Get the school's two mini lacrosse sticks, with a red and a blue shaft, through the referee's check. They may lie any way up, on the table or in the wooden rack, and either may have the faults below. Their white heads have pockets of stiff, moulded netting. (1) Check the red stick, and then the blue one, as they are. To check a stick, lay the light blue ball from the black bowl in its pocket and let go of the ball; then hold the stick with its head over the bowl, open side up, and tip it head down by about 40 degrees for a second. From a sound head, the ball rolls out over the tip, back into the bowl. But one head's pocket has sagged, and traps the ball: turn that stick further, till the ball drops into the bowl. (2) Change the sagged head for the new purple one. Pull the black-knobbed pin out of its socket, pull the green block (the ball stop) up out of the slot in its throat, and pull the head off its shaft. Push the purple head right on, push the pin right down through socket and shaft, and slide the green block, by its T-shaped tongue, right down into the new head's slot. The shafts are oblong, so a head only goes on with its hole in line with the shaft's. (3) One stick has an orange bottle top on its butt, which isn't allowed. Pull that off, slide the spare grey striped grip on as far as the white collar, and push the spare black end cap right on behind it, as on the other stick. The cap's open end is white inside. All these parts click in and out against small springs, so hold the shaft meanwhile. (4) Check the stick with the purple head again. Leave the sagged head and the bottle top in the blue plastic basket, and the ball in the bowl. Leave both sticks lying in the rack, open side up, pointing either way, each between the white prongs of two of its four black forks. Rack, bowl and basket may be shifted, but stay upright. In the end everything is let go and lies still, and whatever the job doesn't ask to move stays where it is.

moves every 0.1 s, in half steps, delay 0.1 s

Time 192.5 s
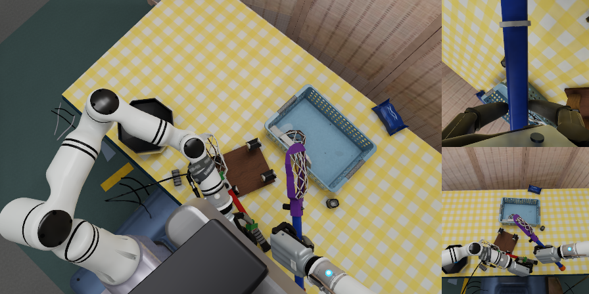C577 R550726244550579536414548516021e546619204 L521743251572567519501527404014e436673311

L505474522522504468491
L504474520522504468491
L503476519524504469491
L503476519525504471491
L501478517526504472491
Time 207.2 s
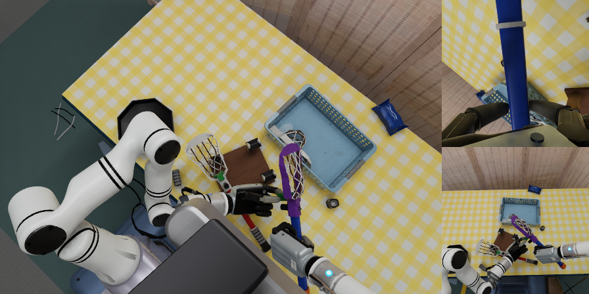C577 R550726244550579536414548516021e546619204 L539722269581443488558576529014e469665292

L517486499
L511490501
L506494500
L501496502
hold
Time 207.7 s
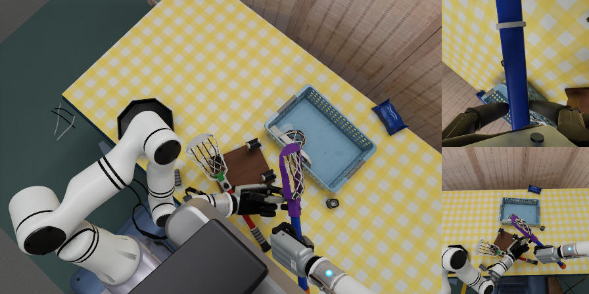C577 R550726244550578536414548516021e546619204 L542721268582443488557576529014e469663291

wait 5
L501498502502500499522
L501498502502500499522
L502498499502500499514
L499504496500502503505
L497506497
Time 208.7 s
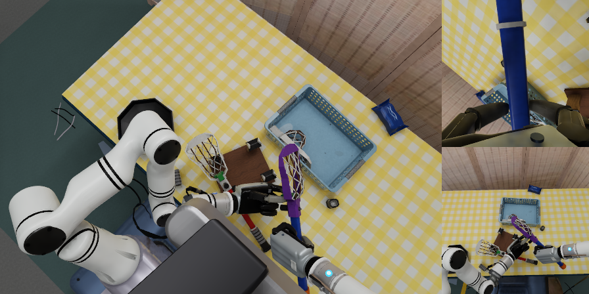C577 R550726244550579536414548516021e546619204 L542720269581443487558576530025e469662291

L499504498
hold
R486496512506500513490 L475514505503504500500
R471490522509496526490 L451522510507508499500
R464486525512496532490 L441516514513518500500
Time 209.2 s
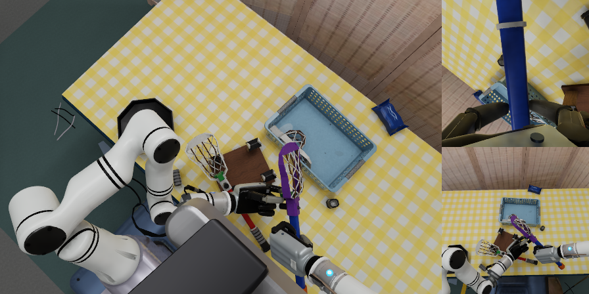C577 R548726246545581538411542516021e548621204 L539721269581443484559575530026e468662292

R464486525513494534490 L447496508519526497500
R465488524511494535490 L454484510523528496505
R465488524510494533490 L457482508521528497505
R464486525512494532490 L460480505521528497505
R464484525513494534490 L460482505523528496505
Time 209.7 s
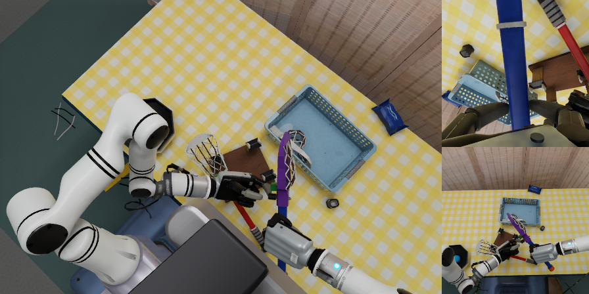C577 R539722252519586547402513515021e555634205 L527719270573446457567569527027e462659299

R464486525511496535490 L465486506520528493505
R465486524513496534490 L470488507521528490500
R464486525513494534490 L477490507521528488505
R464486525513494534490 L481492508518528484505
R464486525513494534490 L490498506514526480505
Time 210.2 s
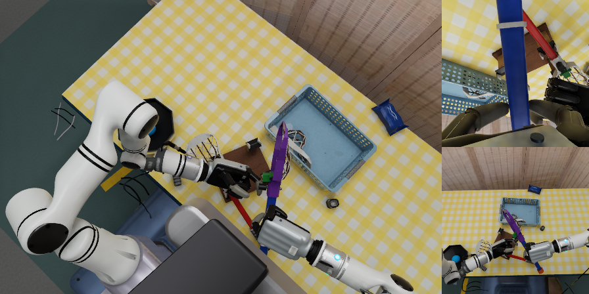C577 R530719258492582556402483510021e559649206 L520716271554451432579558520031e458655302

R467486523512496532490 L495504507512524477500
R478490514508498519490 L497506503505516485500
R491496505504498507490 L503508503504514483500
Re505506488 L510510502505518475500
Re508502485 L514512501507520471500
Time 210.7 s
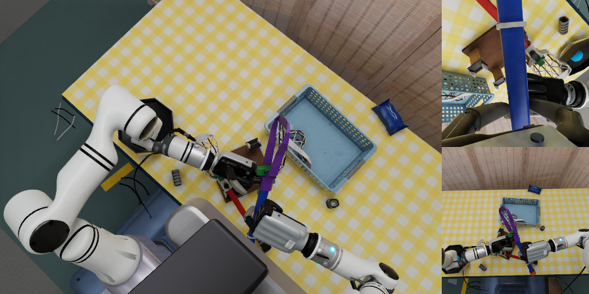C577 R524717262476576560406466506021e560661206 L520716272532449420590542509032e456664303

L513512500504520473500
L507508499503514482500
L503506495502508487500
L505502490501506492500
L508502488501506492500
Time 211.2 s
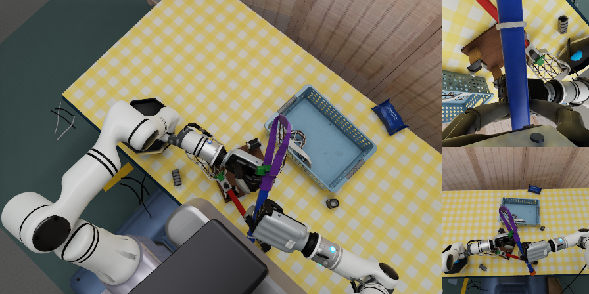C577 R525717262476576560406465506021e561662205 L523718272513448416597526499032e454678301

L508502488501506492500
L505502490501504492500
L502502496
Re505500490
Re505500490
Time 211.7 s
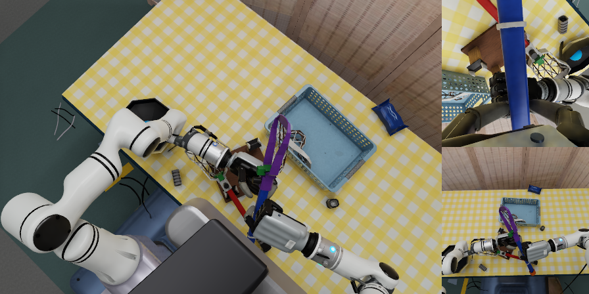C577 R525717262476576560406465506021e561662204 L524718269507448415598521495032e454684299

hold
hold
hold
hold
hold
